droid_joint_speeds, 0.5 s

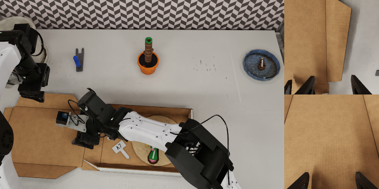R joints 55 135 98 -13 -20 -24, 285 213 26, 5 70 -71, 100 -7 1, 71. L joints 3 120 106 -77 0 -85, 399 326 96, -3 -1 -100, 100 -4 -3, 58. Camera -1 -5 851, 46 1 -89, 1 -100 0

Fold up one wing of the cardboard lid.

[0.00, 0.00, -0.01, 0.01, 0.00, 0.00, 0.25, 0.01, 0.04, -0.43, 0.46, 0.00, 0.00, 0.37]
